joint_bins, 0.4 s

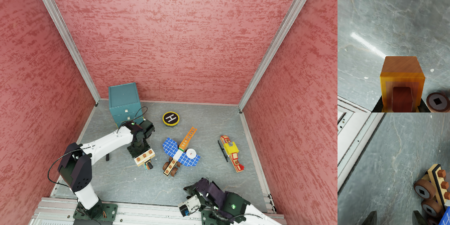R joints 60 26 19 -42 -4 -66, 90 -135 86, 27 59 -76, 71 41 57, 44. L joints -35 101 80 -69 0 -74, 262 120 104, -2 0 -100, 63 -78 -1, 31. Camera -78 -48 896, 63 3 -77, 6 -100 1

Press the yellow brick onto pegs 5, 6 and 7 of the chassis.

128 128 128 128 128 128 120 97 140 149 120 128 154 0
